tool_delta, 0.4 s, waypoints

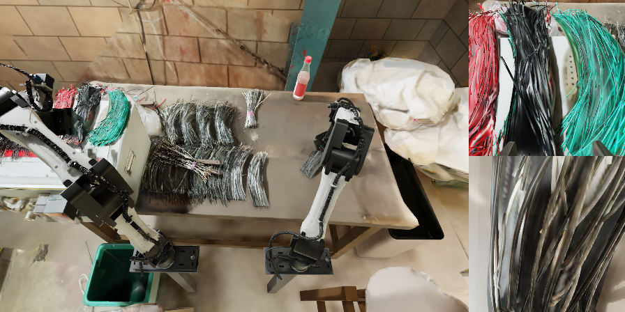R 371 864 590, 0 100 -1, 48 -1 -88, 50. L -455 542 485, 5 70 71, 100 -3 -4, 57. Camera 877, 1 83 56, 100 -1 0

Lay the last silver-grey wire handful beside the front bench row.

R500500500500500500491 L505505495498502501501
